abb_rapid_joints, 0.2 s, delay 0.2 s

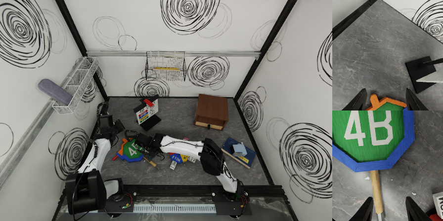R joints 67 125 105 -54 8 19, 207 140 72, 23 20 -95, 73 -68 3, 47. L joints 8 70 44 -17 0 -25, 350 355 151, 74 10 -67, 41 -85 32, 59. Camera -137 52 894, 64 -1 -77, 0 -100 1
T_ROB_R: MoveAbsJ [67.0,125.3,104.9,-53.9,7.7,18.6], vmax, fine, tool0;
T_ROB_R: g_MoveTo 46.8;
T_ROB_L: MoveAbsJ [7.7,69.5,43.8,-16.7,0.2,-25.2], vmax, fine, tool0;
T_ROB_L: g_MoveTo 59.5;

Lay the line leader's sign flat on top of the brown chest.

T_ROB_R: MoveAbsJ [68.8,128.5,108.9,-56.5,4.1,15.9], vmax, fine, tool0;
T_ROB_R: g_MoveTo 45.5;
T_ROB_L: MoveAbsJ [7.5,67.3,44.0,-13.6,1.6,-23.8], vmax, fine, tool0;
T_ROB_L: g_MoveTo 59.6;
